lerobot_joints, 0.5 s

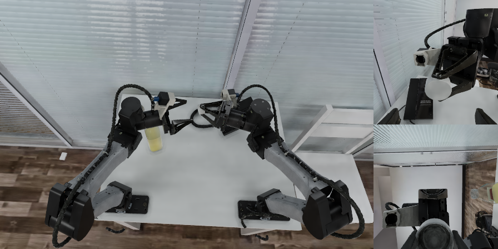R joints 26 67 44 22 -47 90, 264 -11 308, 29 96 -2, -3 -1 -100, 34. L joints -20 60 40 20 53 0, 252 46 311, 30 -95 -1, -95 -30 0, 76. Camera -168 43 952, 50 0 -87, 4 -100 2
{"right_j1.pos": 25.9, "right_j2.pos": 67.4, "right_j3.pos": 43.7, "right_j4.pos": 21.9, "right_j5.pos": -47.1, "right_j6.pos": 90.4, "right_grip.pos": 37, "left_j1.pos": -20.0, "left_j2.pos": 60.3, "left_j3.pos": 39.5, "left_j4.pos": 20.4, "left_j5.pos": 52.5, "left_j6.pos": 0.1, "left_grip.pos": 82}

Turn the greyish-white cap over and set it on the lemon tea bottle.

{"right_j1.pos": 25.9, "right_j2.pos": 66.7, "right_j3.pos": 43.3, "right_j4.pos": 22.7, "right_j5.pos": -46.7, "right_j6.pos": 89.9, "right_grip.pos": 0, "left_j1.pos": -23.5, "left_j2.pos": 62.2, "left_j3.pos": 41.0, "left_j4.pos": 20.9, "left_j5.pos": 49.1, "left_j6.pos": 0.1, "left_grip.pos": 81}
